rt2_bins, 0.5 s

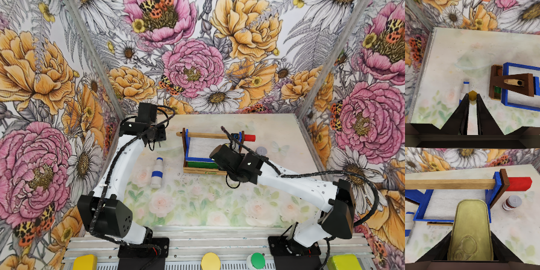R 299 -49 214, 74 -2 -67, -6 -100 -4, 57. L 393 261 256, 61 0 -80, 8 -100 5, 13. Camera -126 71 889, 63 -1 -78, -1 -100 0

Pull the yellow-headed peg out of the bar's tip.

0 122 55 123 126 106 122 145 111 171 79 121 199 141 255
